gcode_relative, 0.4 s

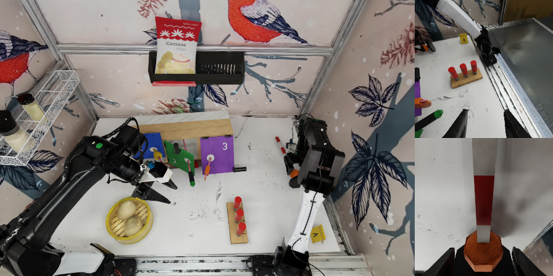R 366 -446 53, -28 -2 -96, 10 -100 0, 65. L 149 65 307, -29 -81 -51, -94 34 0, 39. Camera -116 -31 883, 63 -2 -77, -1 -100 2

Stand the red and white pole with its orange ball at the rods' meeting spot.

T1 G91 G1 X-2.0 Y0.4 Z-10.1 A-0.3 B1.8 C0.0 S65.2
T2 G91 G1 X0.0 Y0.0 Z0.0 A0.0 B0.0 C0.0 S40.3
